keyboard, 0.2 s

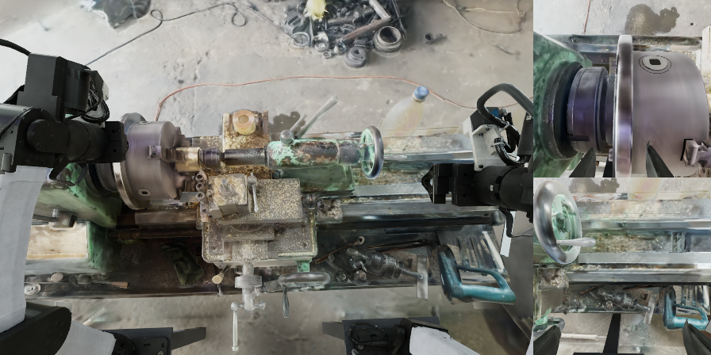R 322 527 218, -4 89 46, 100 2 3, 92. L -289 528 290, -4 90 43, 100 2 6, 36. Camera 1766, -1 92 39, 100 1 0

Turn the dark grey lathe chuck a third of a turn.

L> a1 f10 w13 k1 x1
